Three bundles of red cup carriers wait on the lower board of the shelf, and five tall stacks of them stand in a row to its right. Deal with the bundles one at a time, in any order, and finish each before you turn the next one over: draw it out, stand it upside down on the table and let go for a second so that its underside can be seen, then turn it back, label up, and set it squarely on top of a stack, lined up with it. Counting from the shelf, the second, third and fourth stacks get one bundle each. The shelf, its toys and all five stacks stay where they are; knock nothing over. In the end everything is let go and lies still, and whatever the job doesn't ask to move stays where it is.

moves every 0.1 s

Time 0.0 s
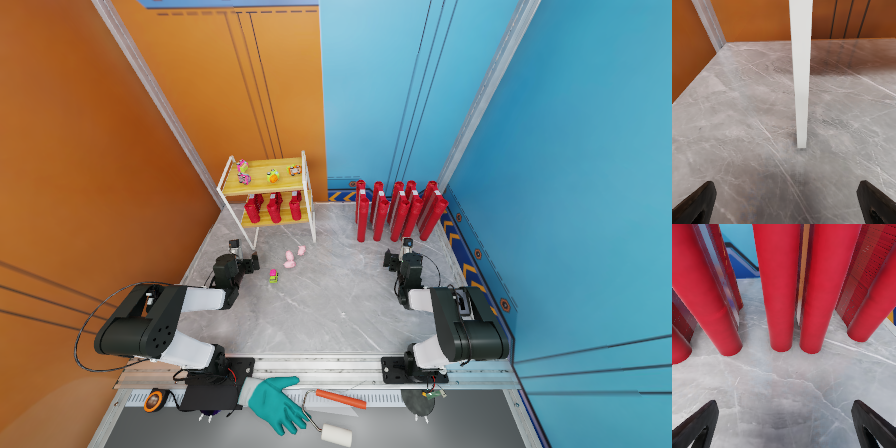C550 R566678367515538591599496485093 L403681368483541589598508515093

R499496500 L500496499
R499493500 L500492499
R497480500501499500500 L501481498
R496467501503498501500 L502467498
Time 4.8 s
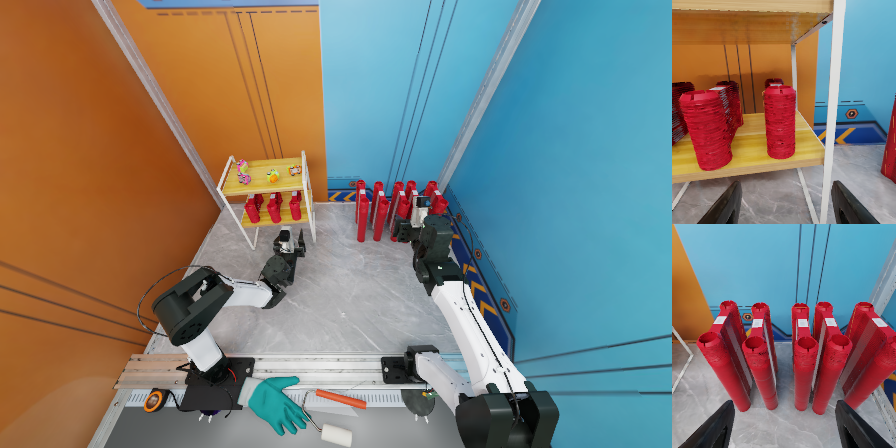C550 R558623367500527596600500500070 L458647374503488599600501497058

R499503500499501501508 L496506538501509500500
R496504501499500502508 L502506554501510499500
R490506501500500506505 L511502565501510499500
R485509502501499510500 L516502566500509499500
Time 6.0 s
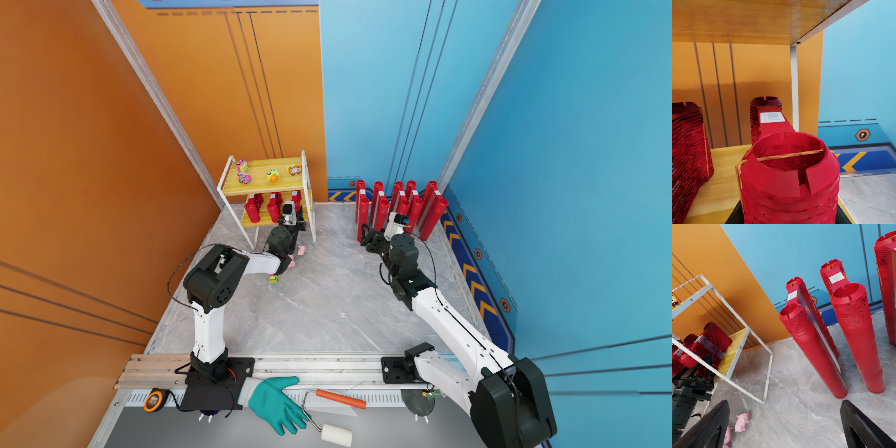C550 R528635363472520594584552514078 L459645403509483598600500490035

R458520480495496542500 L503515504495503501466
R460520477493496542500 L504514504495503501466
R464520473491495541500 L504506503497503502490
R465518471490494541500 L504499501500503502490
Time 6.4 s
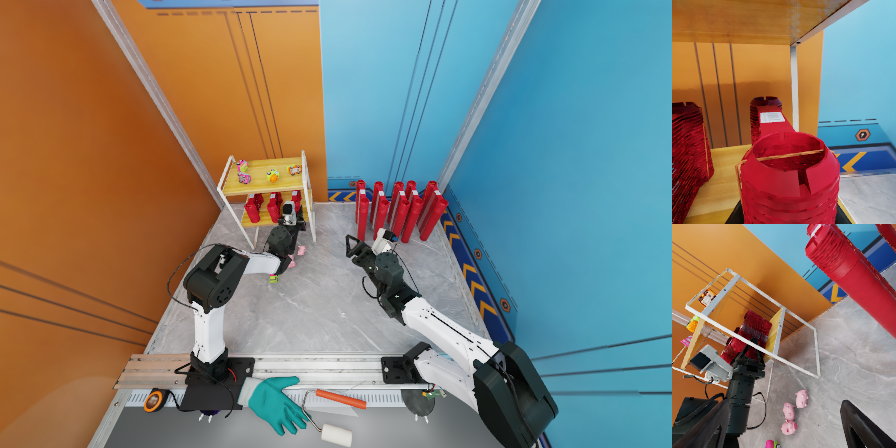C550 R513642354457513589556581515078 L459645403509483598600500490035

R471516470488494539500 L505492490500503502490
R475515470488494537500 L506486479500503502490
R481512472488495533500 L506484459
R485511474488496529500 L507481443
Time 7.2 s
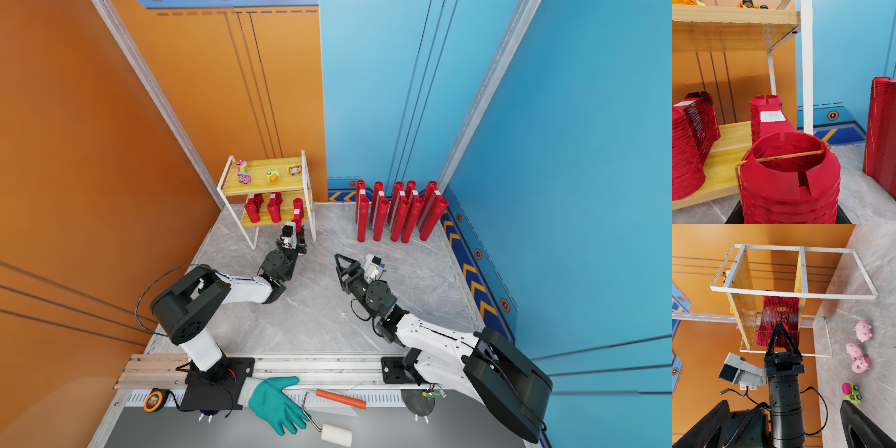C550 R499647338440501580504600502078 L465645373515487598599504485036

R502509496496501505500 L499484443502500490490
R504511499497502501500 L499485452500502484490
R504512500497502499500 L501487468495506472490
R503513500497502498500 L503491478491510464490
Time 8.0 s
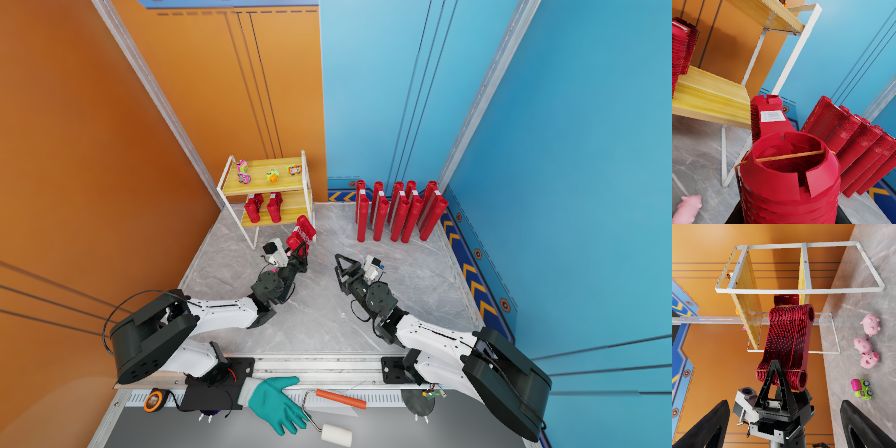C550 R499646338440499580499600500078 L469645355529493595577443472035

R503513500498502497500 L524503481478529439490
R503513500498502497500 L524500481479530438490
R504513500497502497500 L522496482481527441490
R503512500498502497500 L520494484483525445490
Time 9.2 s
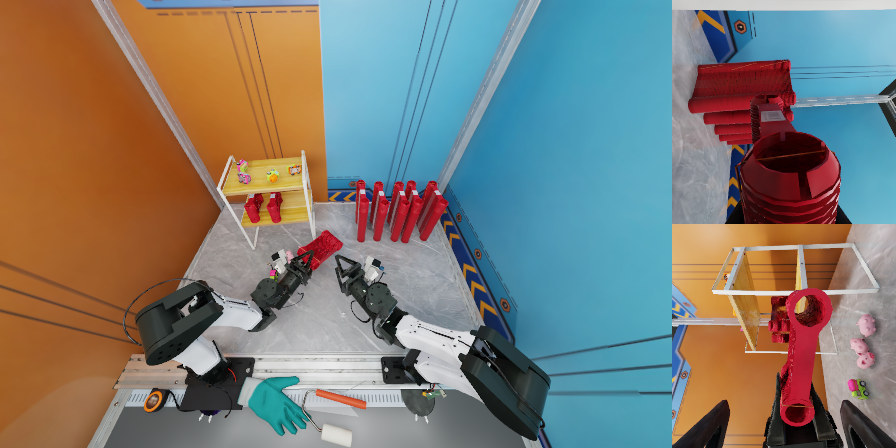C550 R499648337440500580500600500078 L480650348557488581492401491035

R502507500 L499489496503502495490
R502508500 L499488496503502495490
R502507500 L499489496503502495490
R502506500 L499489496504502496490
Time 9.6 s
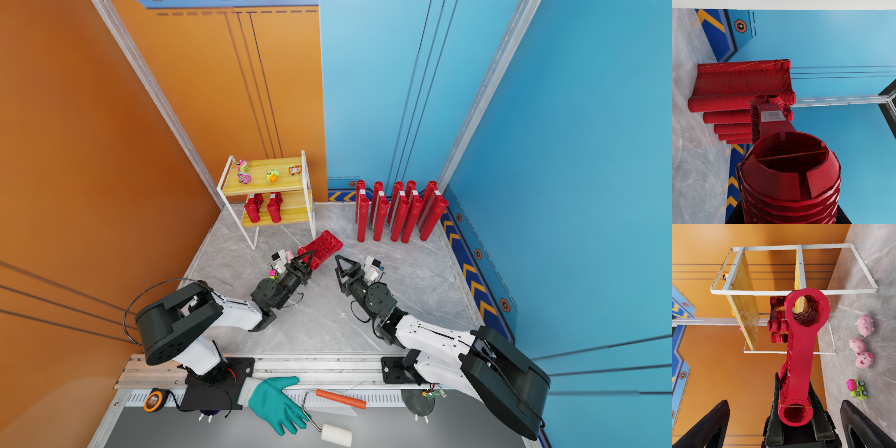C550 R499648337440501580500600499078 L480650348557488581492401491035

R502506500 L499489496504502496490
R502506500 L499489496504502496490
R502506500 L499489497503502496490
R502506500 L499490497503502496490
R502505500 L499490497503502496490
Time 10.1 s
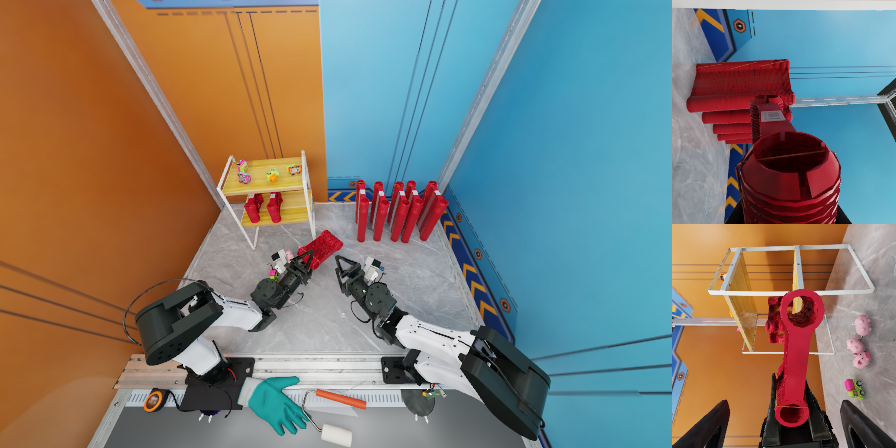C550 R499649338440502580501600498078 L480650348557488581491401491035

R502504500 L499490497503502496490
R501502500 L499490497503502496490
L499490496503502496490
L499491497503501497490
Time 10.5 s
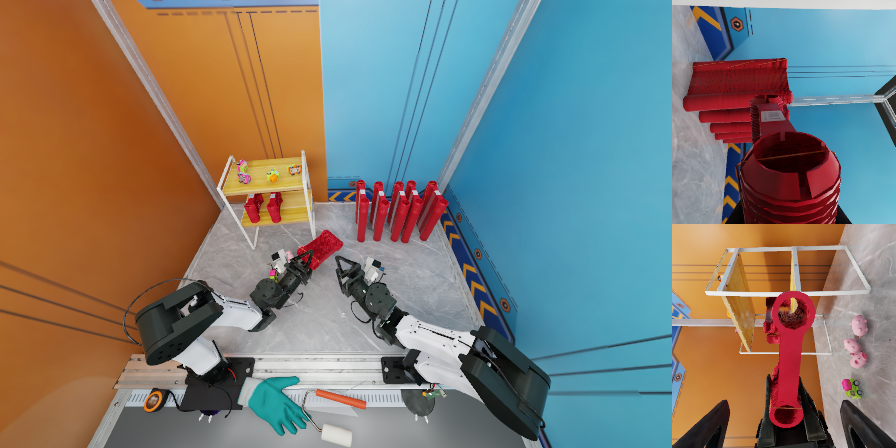C550 R500649337441503580502600498078 L480649348558486581490401490035

L499492497503501498490
L499493498502501498490
L499494498
L499495498
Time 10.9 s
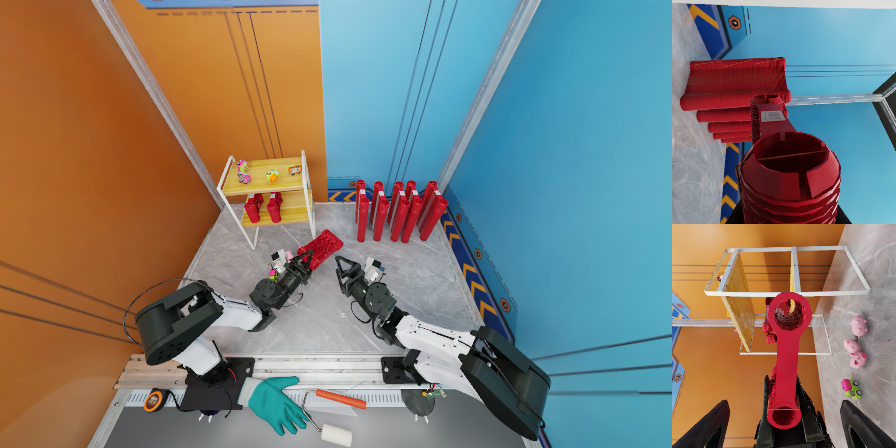C550 R500650337441503581502600498078 L480649348558486580489401490035

L499495498
L499495499
L499495499
L499495499
R497500504501501502500 L499495499
R493500508501502503500 L499495499
R484499518501502505500 L499495498
R475493527501503508500 L499495498
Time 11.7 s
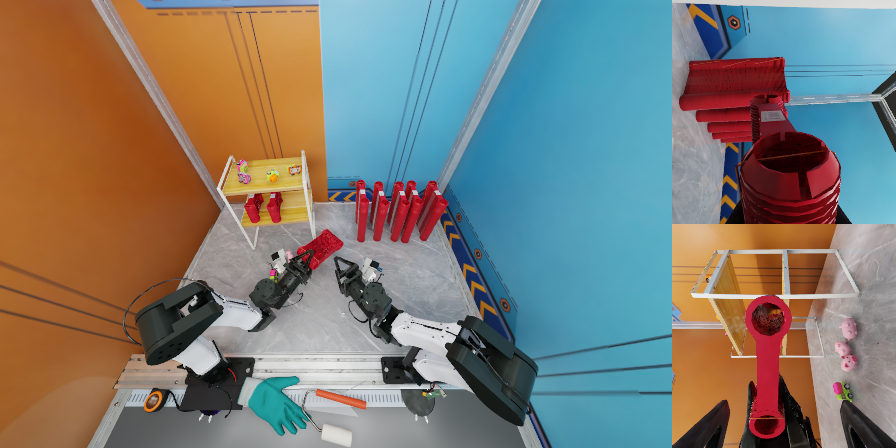C550 R498655340442507581505600495078 L480648348558485580489401490035

R470482535503502510500 L499495499
R470474538505502511500 L499496499
R477476531505501509460 L499495499
R483481524504500507460 L499495499
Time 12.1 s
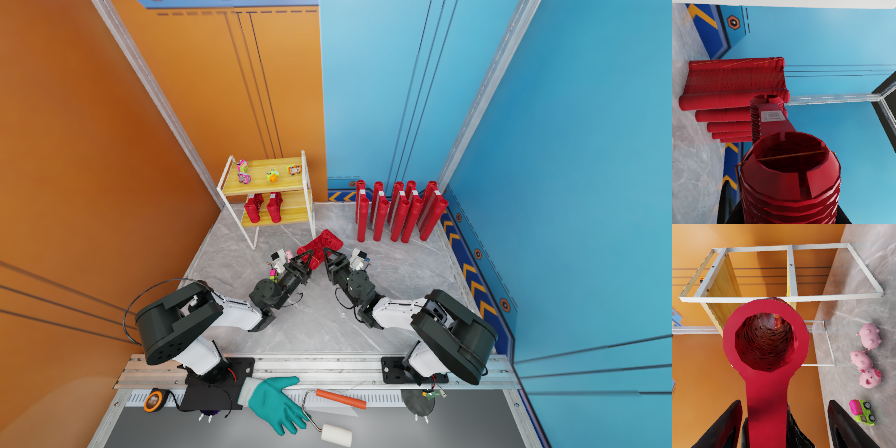C550 R489652350443503582500600497049 L480648348558485580489401490035

R492486516503500506460 L499496499
R496489510502500505462 L499496499
R497492507501499504471 L500495499
R497496506500500503480 L500495498
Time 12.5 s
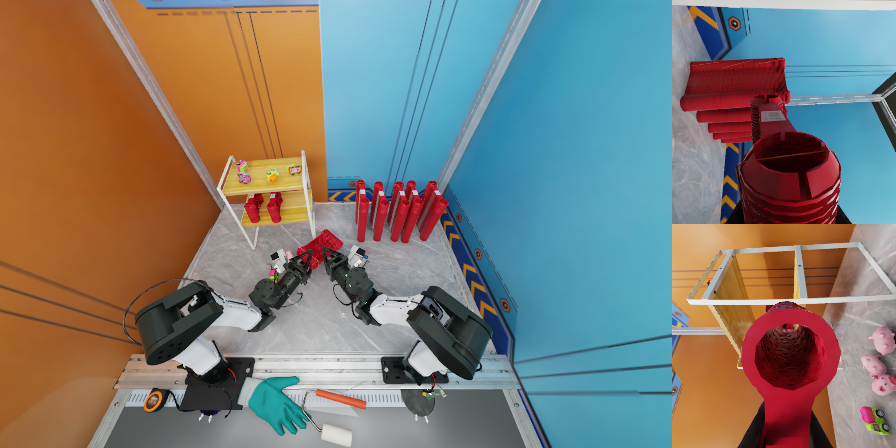C550 R488650351444500583498600499021 L480649348558485580489401490035

R497496506500500503480 L500495498
R497496506500500503480 L500494498
R497496506 L500495498
R497496506 L500495498
R498496506 L501495498502500498536
R499496505 L501494498502500498536
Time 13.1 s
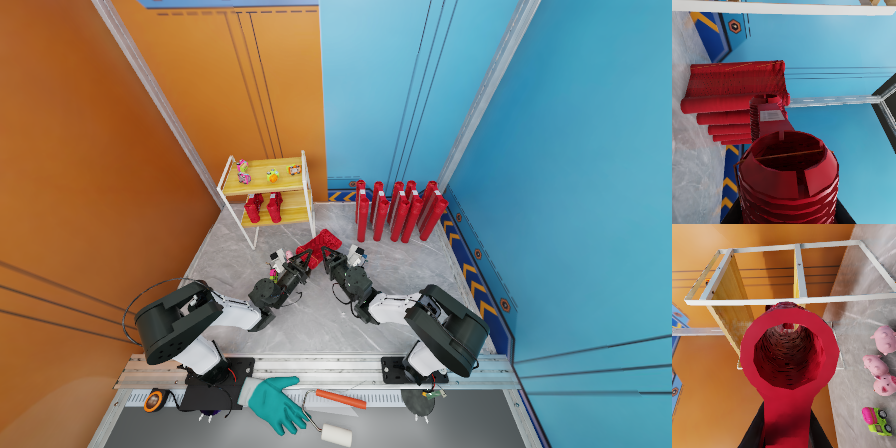C550 R487651352443500582497600498021 L479648348557484581489401489054

R500496503 L502494498502501499530
R500493501 L502500498
R499491501 L503502498
R499491501 L503502499
R499492501 L502502499
R499492501 L502502497
R499492501 L501503496
R499492501 L494505487498500502500
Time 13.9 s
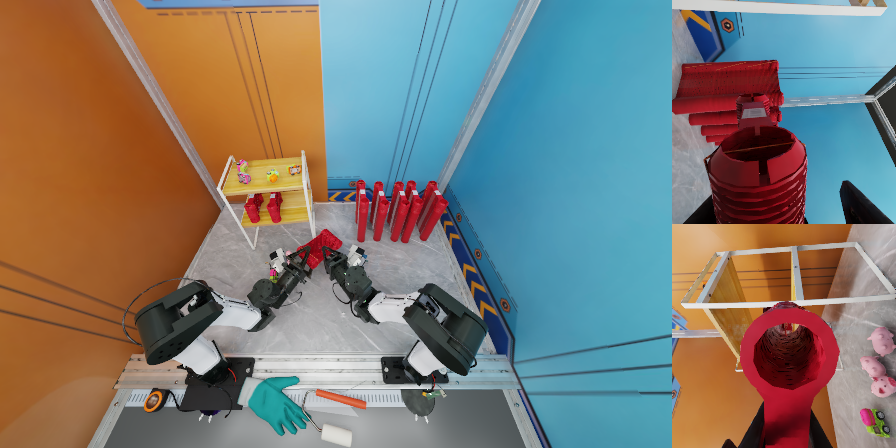C550 R488651353444501583497600497021 L479647348557483580487402488070

R499492501 L487508477498501503500
R500492500501499501490 L480508468498500503500
R500494500501498499490 L475504465499499502500
R499497499497495491490 L476502472500499502500
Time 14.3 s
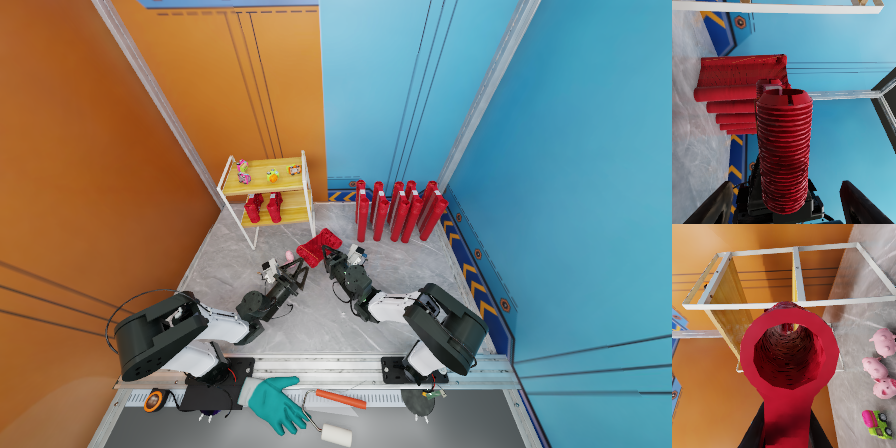C550 R488651354444502583498600496021 L473650338559487579490401491070

R499497498494492484490 L477501480
R497500495490486470490 L481502493499500506500
R495508491485480458490 L482504499497502511500
R493528486478475445490 L481506504494505519500
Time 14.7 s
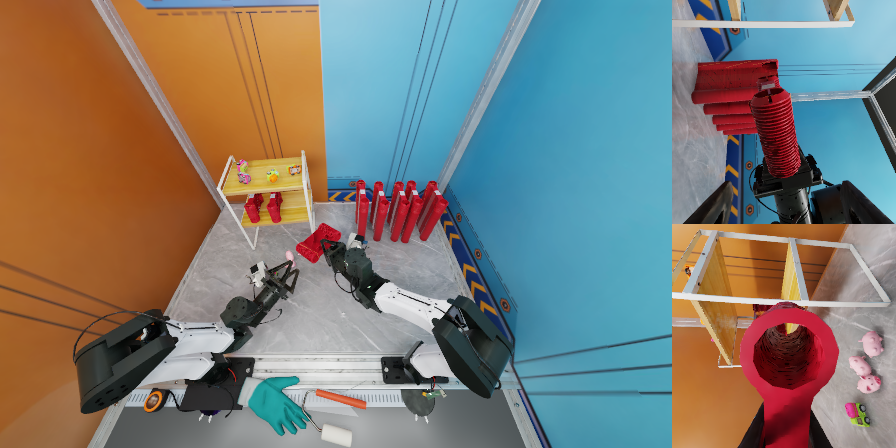C550 R486644356438520576521597491021 L465646335559484579490401488070

R494549479472471435490 L483517503489509527500
R498568471467469427490 L484529503482512537500
R503581467464468422490 L486537503477515543500
R507584462463469422490 L484545500472518549500
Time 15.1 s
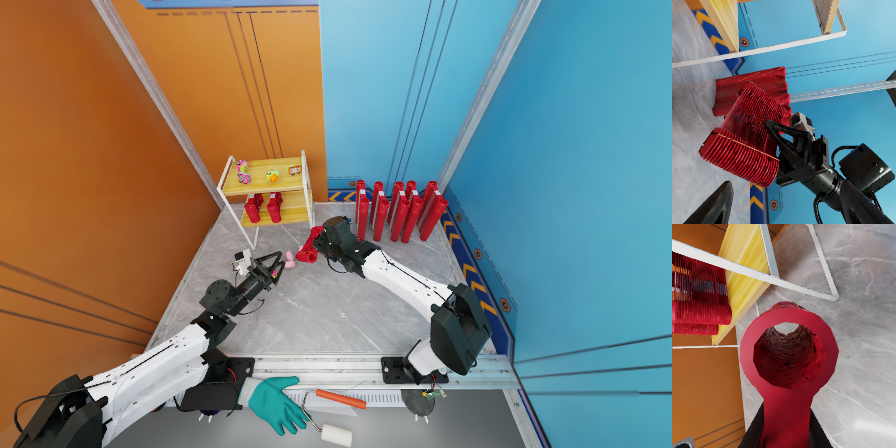C550 R480652358448567554571568483021 L456641340563501578513401491070

R512579456464469424490 L479549497468520552500
R517567454470473434490 L475547492467521554500
R525556456475478445490 L471543487467522554500
R533543460482486460490 L468542482467523554500
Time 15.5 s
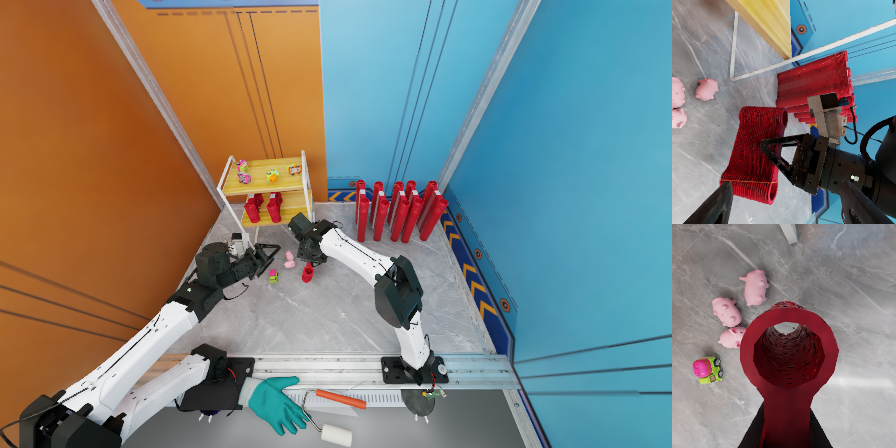C550 R475670352484596524598518494021 L448644346560544567554416507070

R530531470488491473490 L465540478467522553500
R525526477492495482490 L465537473468522551500
R518527482494497487490 L464533471470520550500
R515535483494497489490 L464529470472517547500
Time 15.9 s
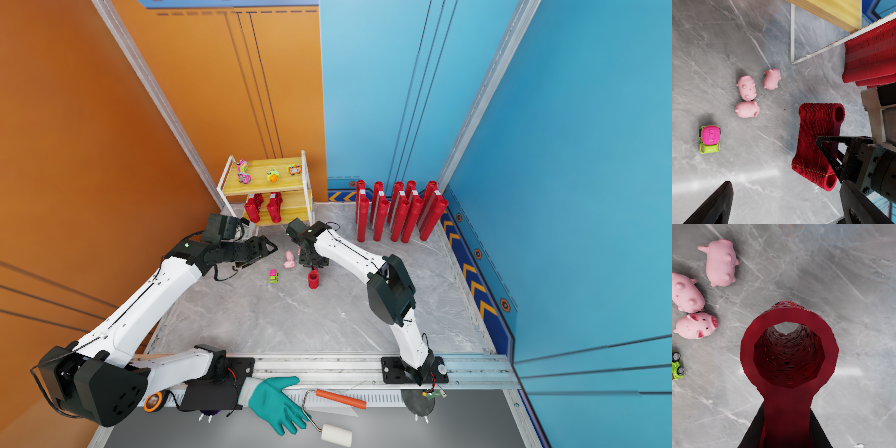C550 R479675349493598520600507497021 L441649348540580544586451510070

R514541484494497490490 L465523471475515545500
R512540485495498491490 L469518471477513539500
R511537487496498492490 L471514473480511535500
R510529488497498493490 L475511474482508529500
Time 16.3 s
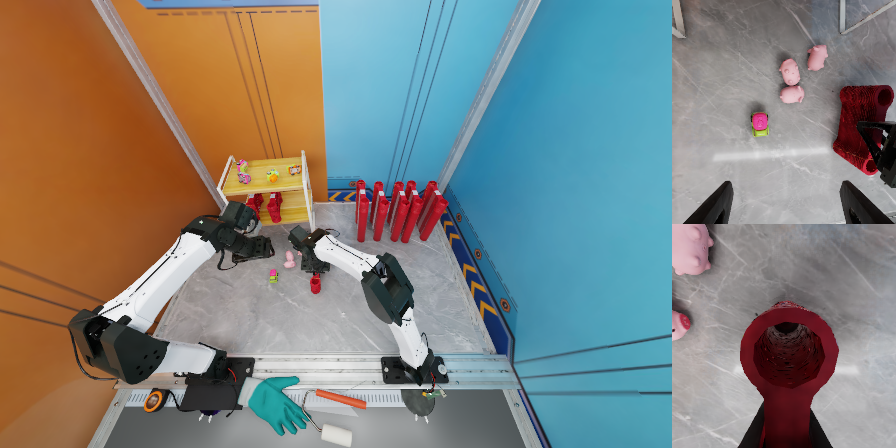C550 R480683349495598518600505497021 L436652347517594529598482504070

R510524488497498493490 L479508475484506524500
R510520487497498492490 L482505476487504518500
R510520487497498492490 L484504478489503514500
R510520487497498492540 L486503479491502511500
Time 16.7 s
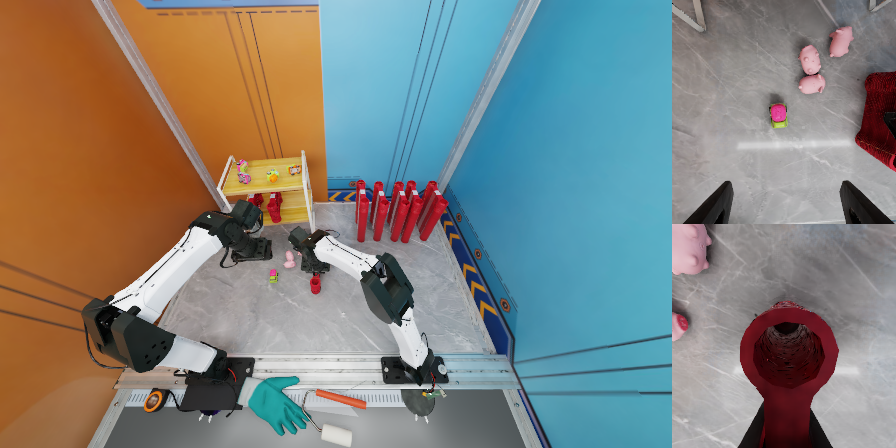C550 R480684349495598518600505498025 L434653346506597523600494502070

R510520487497498493540 L489503481492502509500
R511519486496498492540 L490502482492502508500
R512514487495498493511 L491502483492502507500
R511509490496499494506 L491502483492502507500
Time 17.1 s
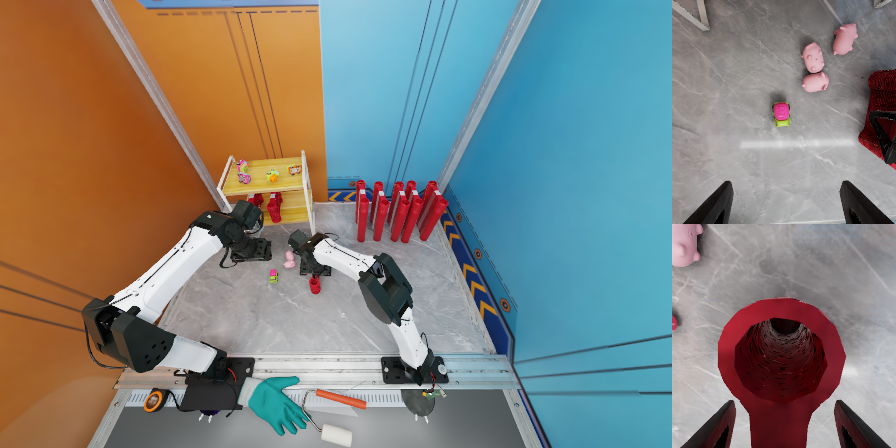C550 R480687348496598519600504498069 L433653346505597523600495501070

R511507490496499494500 L491502483492501507500
R511508489496499494500 L491503483492501507500
R512508489496499493500 L491503483492501507500
R512508489496499493500 L492503483492501506500
R512508489496499493500 L492503483492501506500
R512501487495499493500 L492503483492501506500
R512494486495499493500 L492503483492501506500
R512477483495499494500 L492503483492501506500
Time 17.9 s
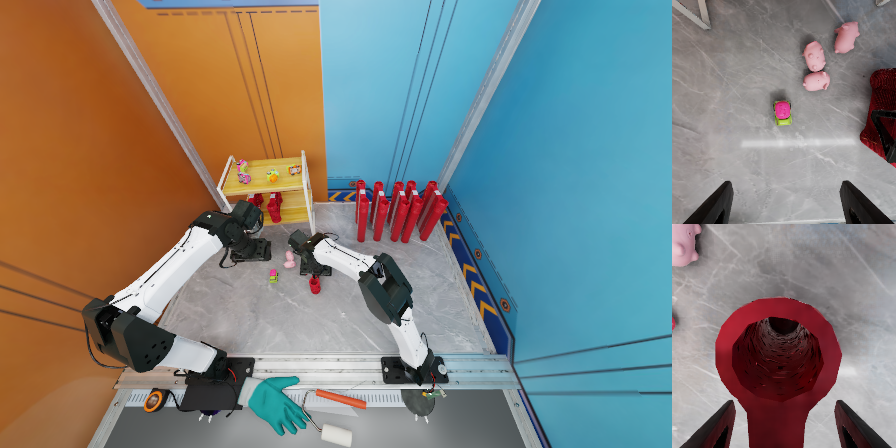C550 R480686348497598518600503498069 L433653345504598522600496501070

R510460481496499494500 L492502484493501506500
R514450480497499496500 L493502487494501505500
R521445478497500497500 L495502490495501504500
R541452479499502502500 L497502492496501503500
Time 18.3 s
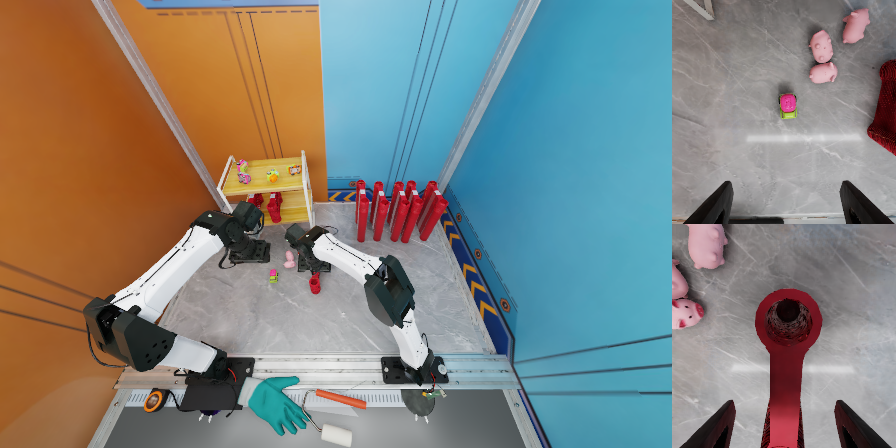C550 R480675346496598519600504500069 L432653343501598519600499500070

R556457481500504508500 L499502492497500502500
R571464483503507519500 L507503492497500502500
R575468489506508529500 L516504493497500502500
R570469491510509541500 L531508493497499502500
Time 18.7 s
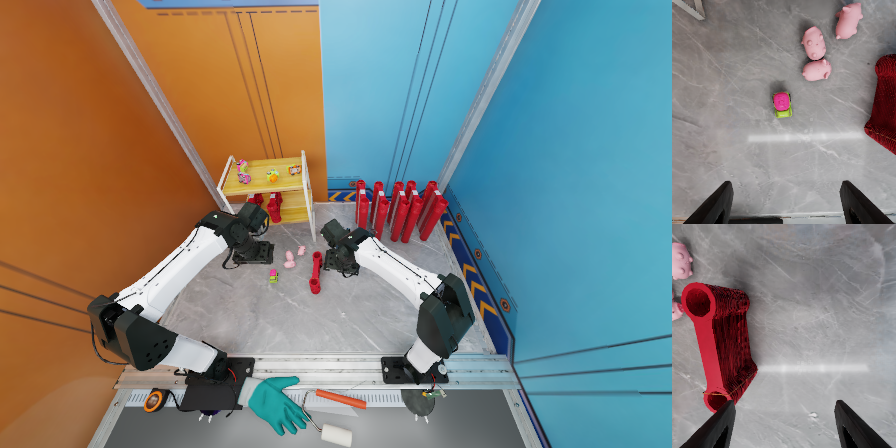C550 R501667342486596522598517490069 L435654343501598519600500498070

R561466494514509550500 L541510495497498501500
R545466495517508555500 L551511496498496501500
R530466495519506557500 L556511498499495501500
R515467494521504558500 L559511499500494501500
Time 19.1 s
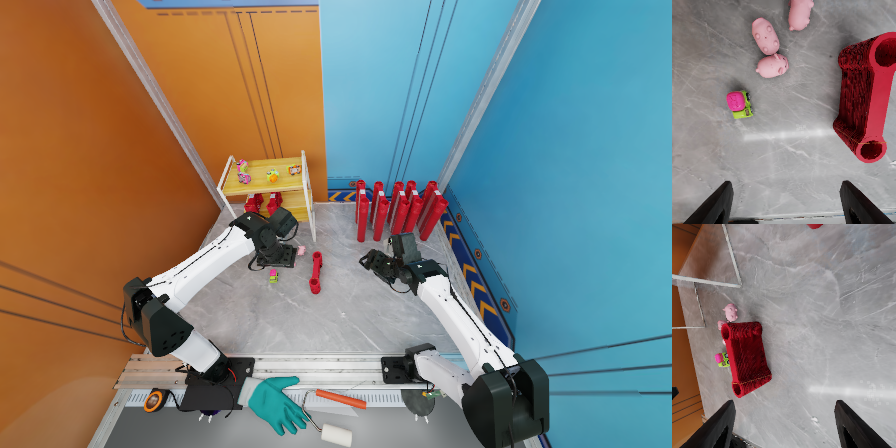C550 R526660340451575545575562477069 L452657341500599517600501494070

R509465493521504559500 L559512500499493501500
R505461493521503555500 L554511500499493501500
R504457493521501551500 L549510500499493501500
R502457494520499540500 L535509497499493502500
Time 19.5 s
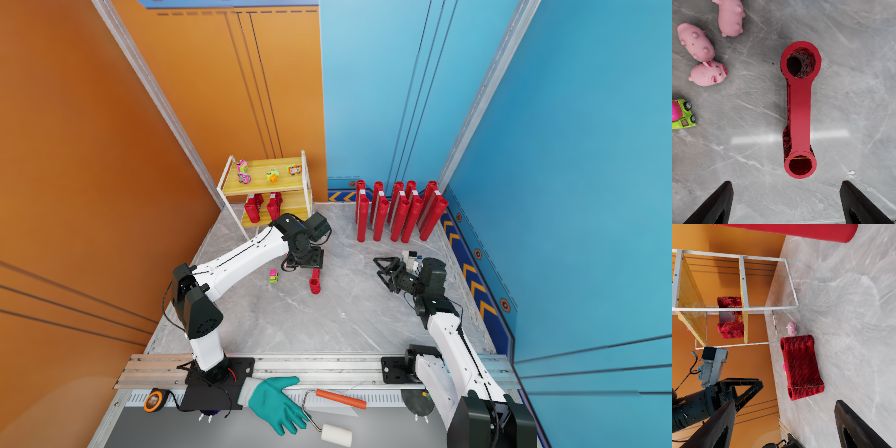C550 R534657339430529566524596484069 L477661342502598518600499494070

R501459494518498532500 L524507496499493503500
R499463494515497521500 L508505495498494504500
R498472494511497513500 L499503495498495504500
R497479494508497507500 L492503495497496504500
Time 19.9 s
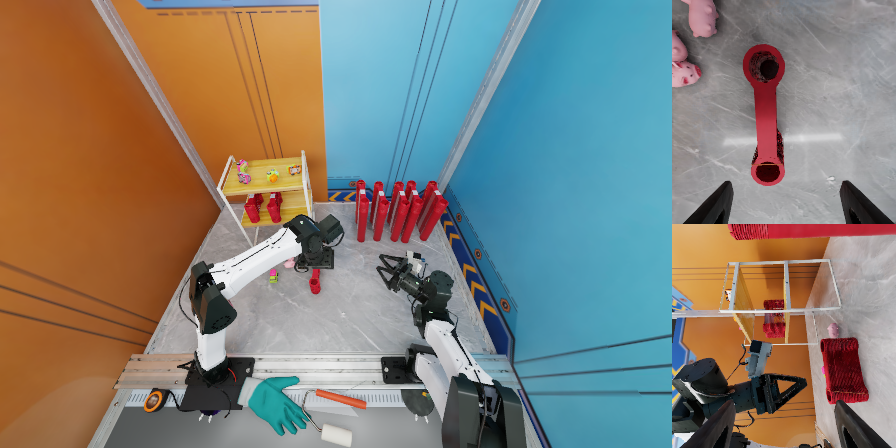C550 R535649339427505568502600496069 L483662342503598519600498497070

R498489494504497503500 L491502495497497504500
R498497495501497502500 L491502495498497504500
R499501495 L492503495498497504500
R499502496 L492503495497498504500
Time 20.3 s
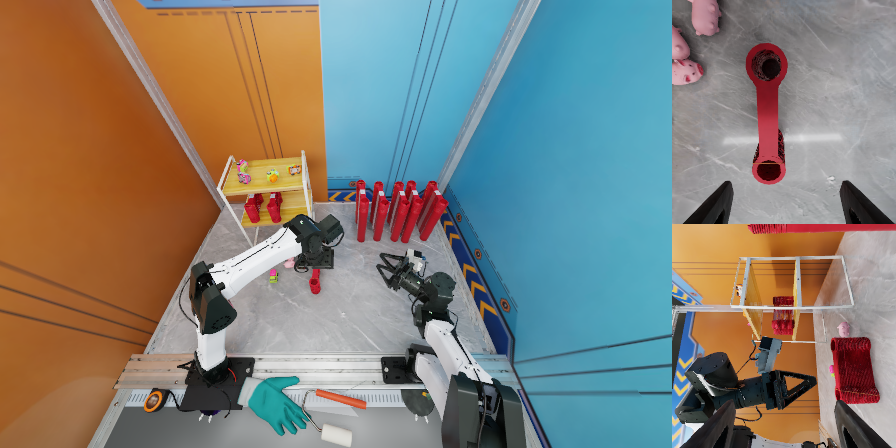C550 R534647339426501567501600499069 L483662342502598519600498498070

R499503496 L492503495497498504500
R499504496 L492503495497498504500
R499504496 L492504495497498504500
R499504496 L492504495497498504500
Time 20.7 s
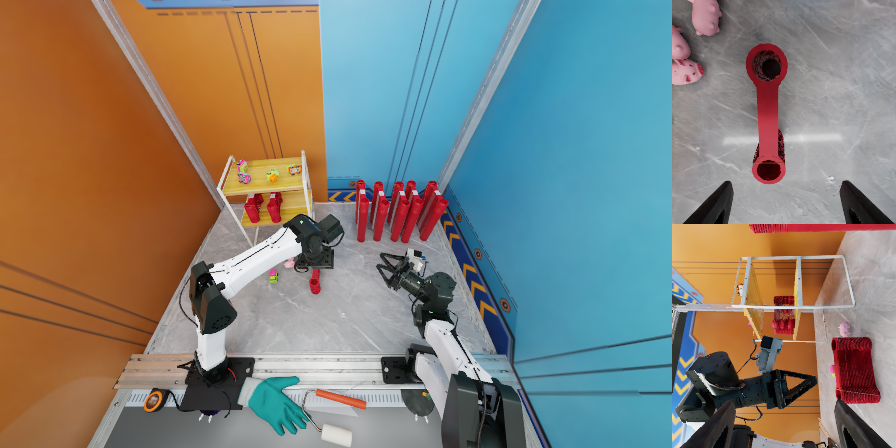C550 R534647339426501567500600499069 L483662342502598518600498498070

R499504496 L492504495497498504500
R499504496 L492503495497498504500
R499504496 L492503495497498504500
R499504496 L492503495498498504500
R499504496 L492504495498498504500
R499504496 L491504495497498504500
R499504496 L492504495497498504500
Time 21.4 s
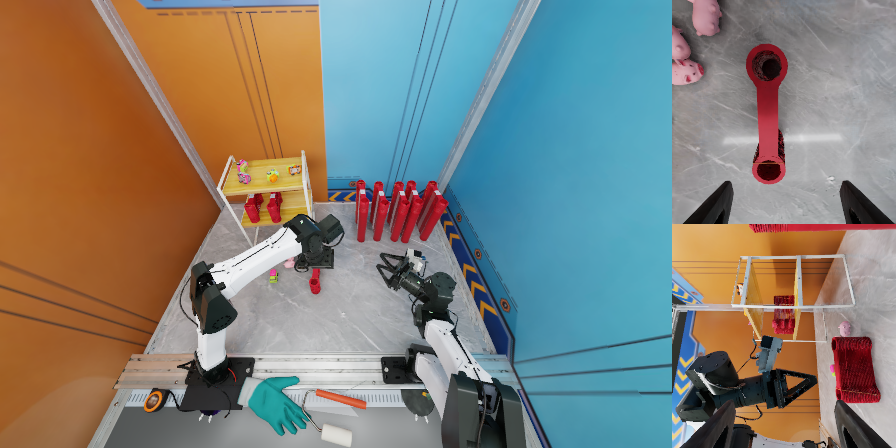C550 R534647339425501567500600499069 L483662342502598519600498498070

R499504496 L492504495497498504500
R499504497 L492504495497498504500
R499502498 L492504495497498504500
L492503495497498504500
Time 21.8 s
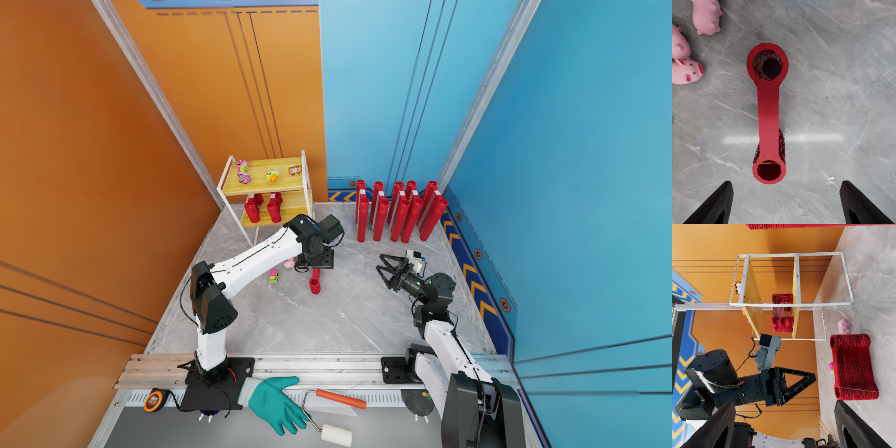C550 R534647338425501566500600498069 L483662342501598518600499499070

L493503495498499503500
L494502497
L495501498
L495501497
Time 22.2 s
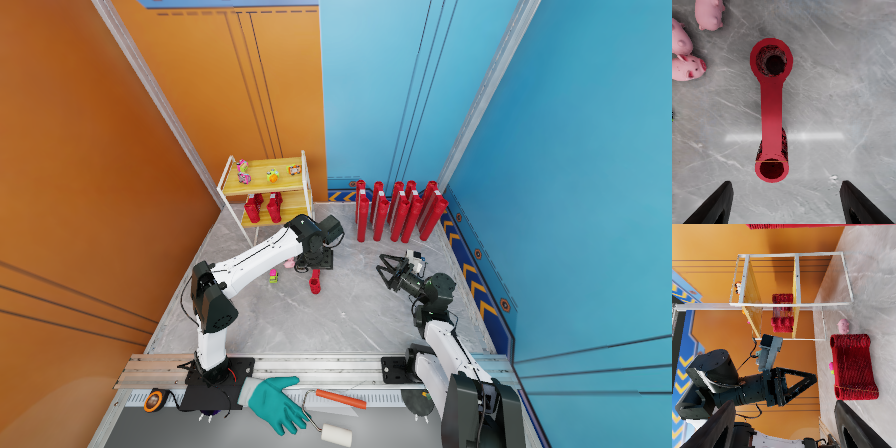C550 R534647338425501566500600499069 L482663342500599517600500499070

L495501497
L495501497
L495501497
L495501497
L495501499
L495500501
L494506507500501501500
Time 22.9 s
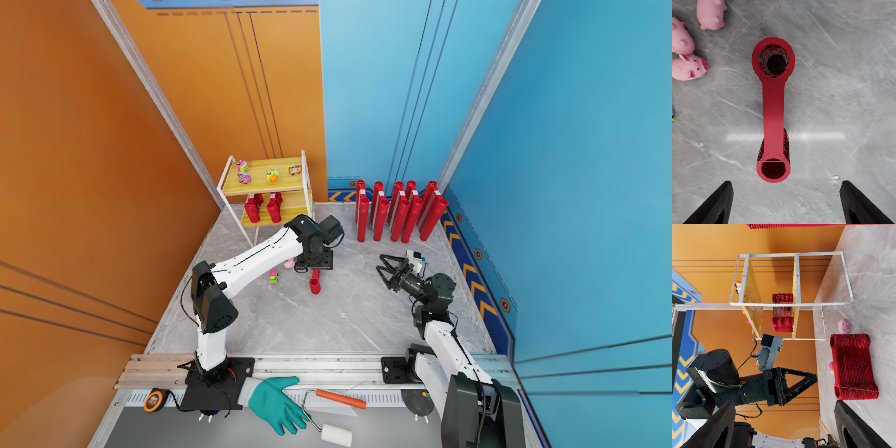C550 R534647338425501566500600498069 L482663342500599517600501499070

L494512513
L494530518500503501500
L495545523500503500500
L499558522500503500500
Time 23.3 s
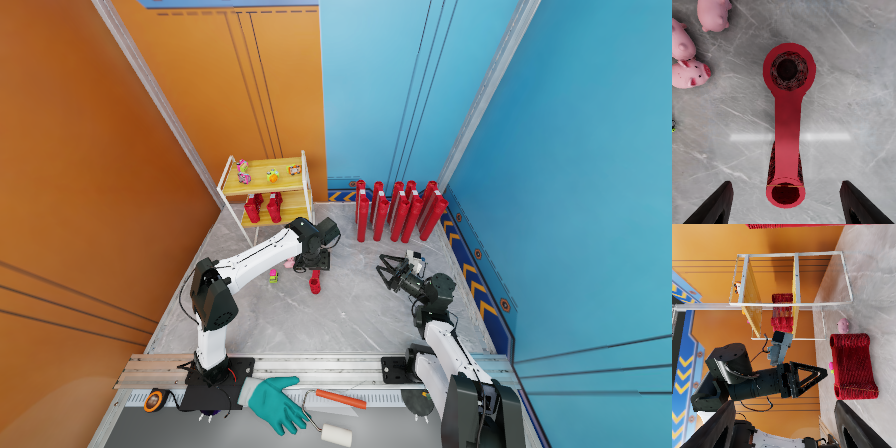C550 R534648338425501566500600498069 L479671345497599515600503499070

L504561521501503499500
L508547518502503497500
L510533516503503496500
L509516514504502495460
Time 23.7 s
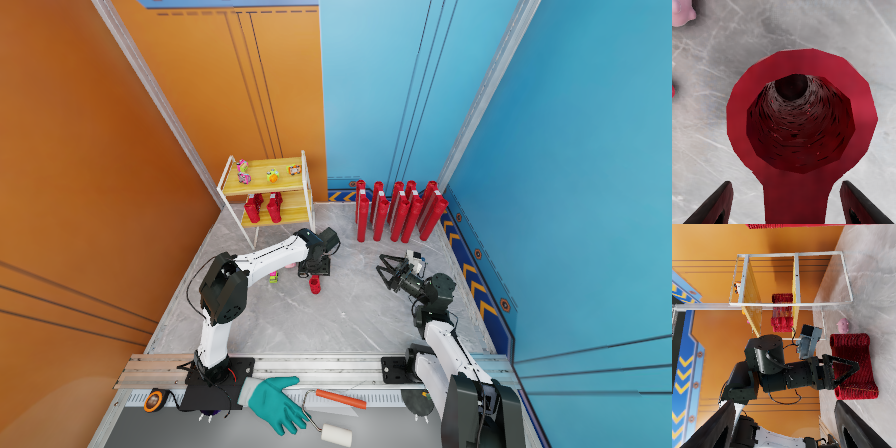C550 R534648338425501566500600498069 L479686348496599514600504497061

L507508511503502496460
L504505507502501497460
L502504505501501498469
L501504504500501499479
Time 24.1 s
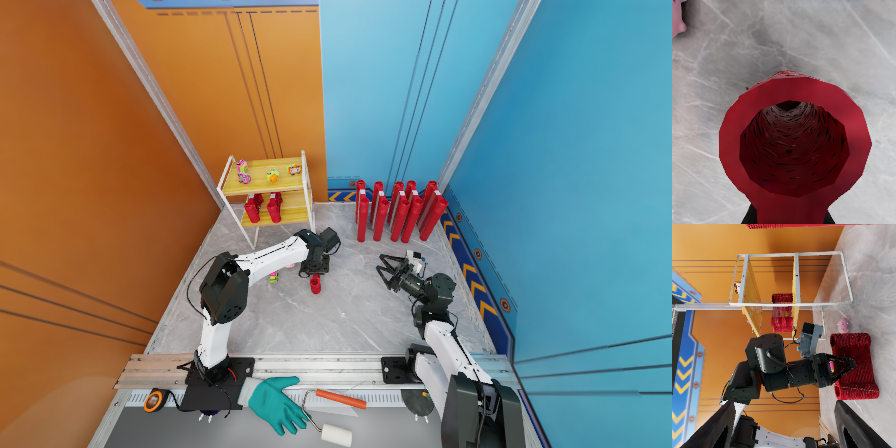C550 R534648338425501566500600498069 L480687349498599516600503497022

L501504504500501499479
L501504504500501499479
L501504504
L501504504
L501504504
L501504503
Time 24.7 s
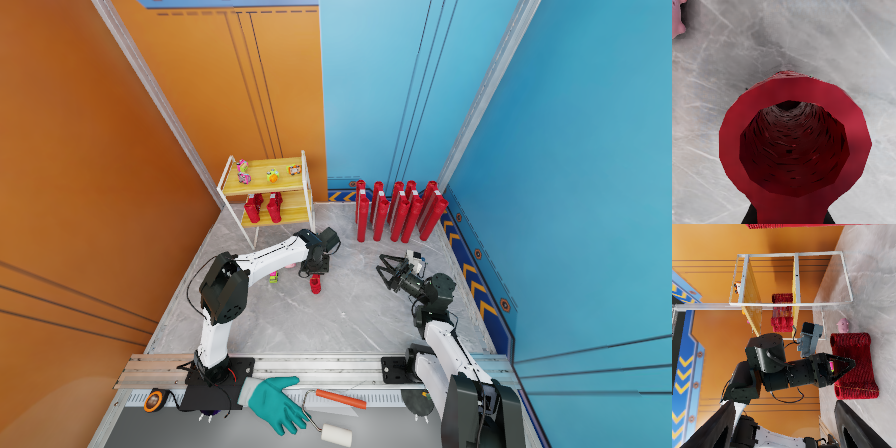C550 R534648338425501566500600498069 L480687349498599516600502496022

L501504503
L501504503
L501498502
L501492502
L501478502500500498490
L501464502
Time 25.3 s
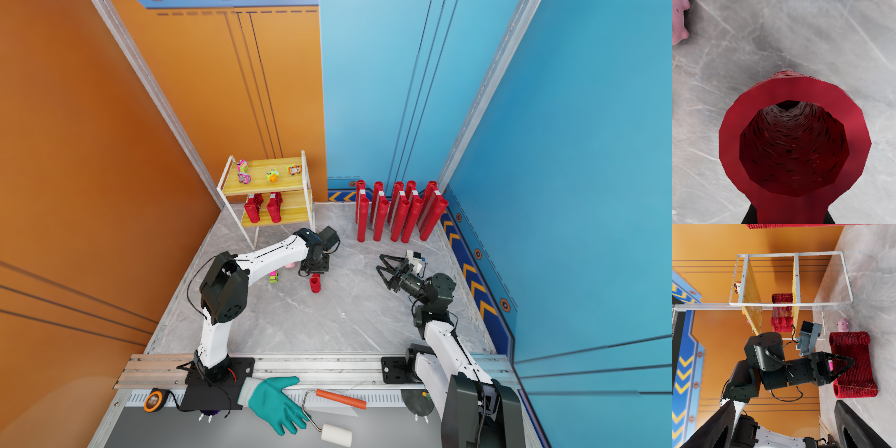C550 R534648338425501566500600498069 L480685350498599516600502496022

L502452501502498492490
L502446499503496486490
L500450497506493475490
L502449498509490466490
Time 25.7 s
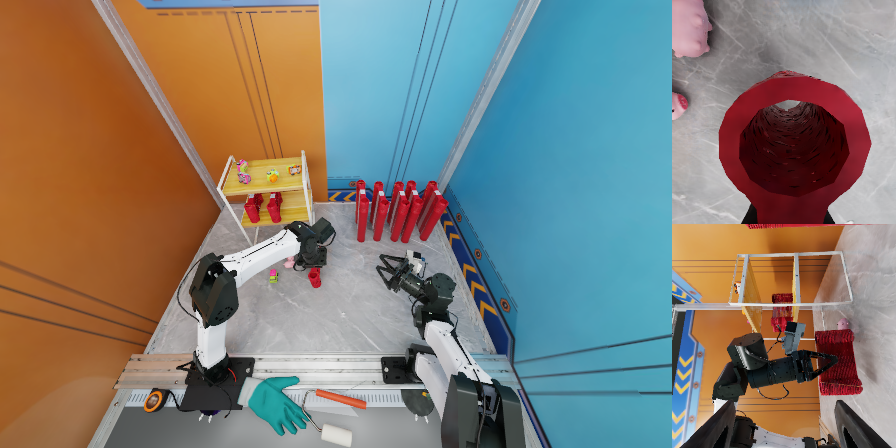C550 R534648338425501566500600498069 L478676351508598518600491500022

R496500499500500500513 L507450501514486454490
R492501498500500500513 L517449509518484445490
R481502496500501500507 L523447514521483438490
R472504495 L529439520523483434490
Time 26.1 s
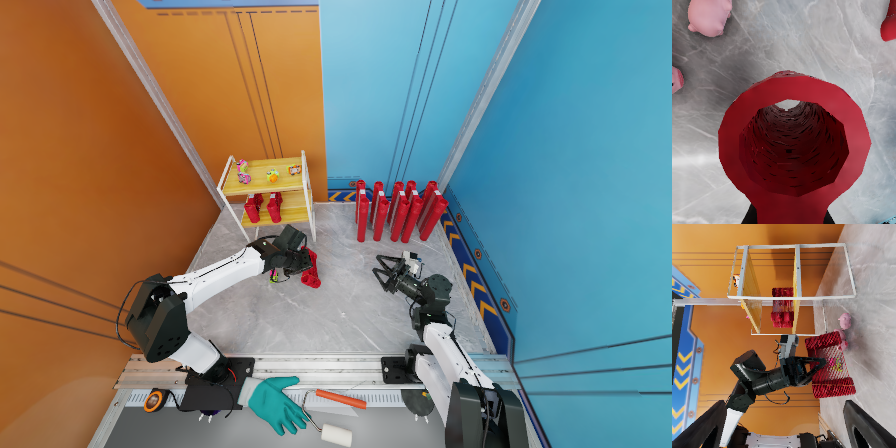C550 R529648336423501564500600499082 L474673348541585532586453517022

R464505495499503500500 L531431524526484432490
R463506498499506500500 L532423525528484431490
R464508501499508500500 L529418524529486434490
R466507503499510500500 L525413521529487436490
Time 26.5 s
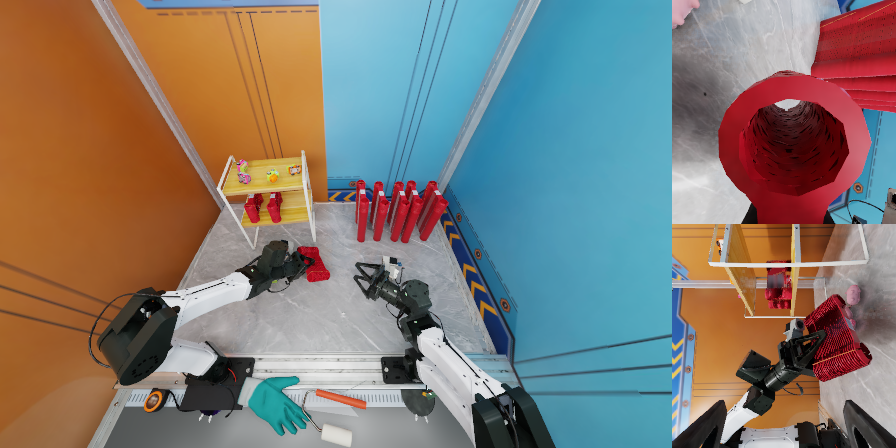C550 R513650330419502559501600497082 L477670351565555553551417523022

R475504506500512500500 L520413517528489442490
R482498508503512500500 L516417514526491449490
R494493511504512501500 L511429510522494461490
R500489512505510502500 L509436505518497471490
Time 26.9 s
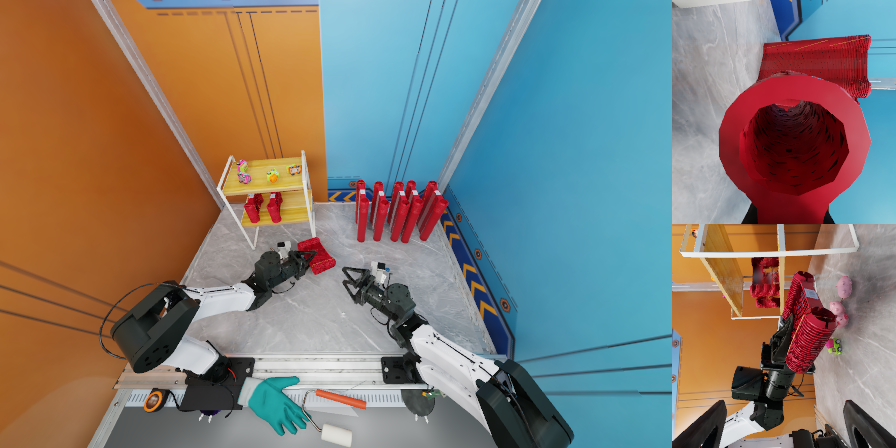C550 R505654329422507562504600494082 L480662355571524566518403516022

R503487511505508503500 L507441502516499479490
R502487508505505503500 L506450500514500484490
R501487506505503502500 L506460498512501488490
R500488505505502502500 L505466497510501490490
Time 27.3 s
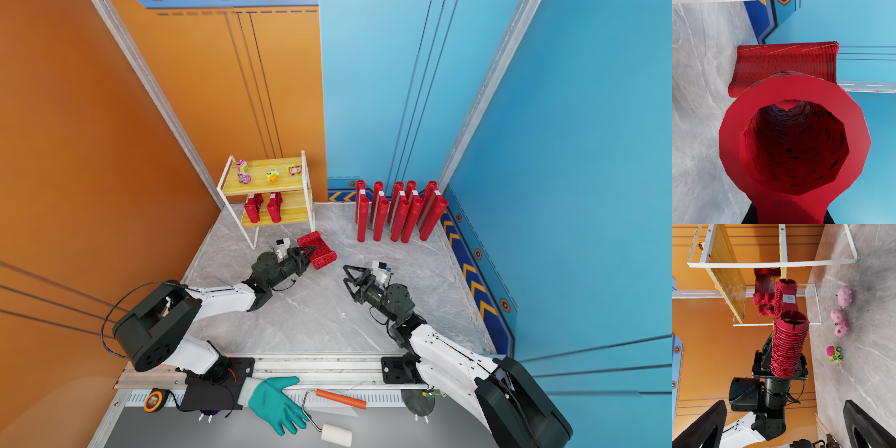C550 R505654331424506565503600494082 L481656357572514568509401511022

R500488504504502502500 L505469496509502492490
R500488504504502502500 L505471496509502492490
R500488504504502502500 L505471496509502492490
R500488504504502502500 L505471496509502492490
R500488504504502502500 L505471496509502493490
